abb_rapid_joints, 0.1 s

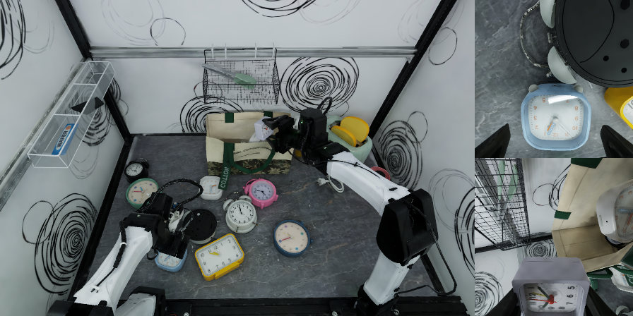R joints 22 104 87 -2 -19 87, 490 -35 294, 70 65 -30, -25 -17 -95, 59. L joints -7 62 37 -55 0 10, 186 280 79, 19 -3 -98, -29 -96 -3, 93. Camera -126 74 886, 64 -1 -77, -1 -100 0
T_ROB_R: MoveAbsJ [22.3,103.9,86.7,-1.7,-18.8,86.6], vmax, fine, tool0;
T_ROB_R: g_MoveTo 58.5;
T_ROB_L: MoveAbsJ [-6.7,61.7,37.4,-55.3,0.3,9.7], vmax, fine, tool0;
T_ROB_L: g_MoveTo 93.2;

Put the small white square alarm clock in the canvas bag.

T_ROB_R: g_MoveTo 44.4;
T_ROB_L: MoveAbsJ [-6.8,62.1,37.5,-56.0,0.0,9.7], vmax, fine, tool0;
T_ROB_L: g_MoveTo 93.5;
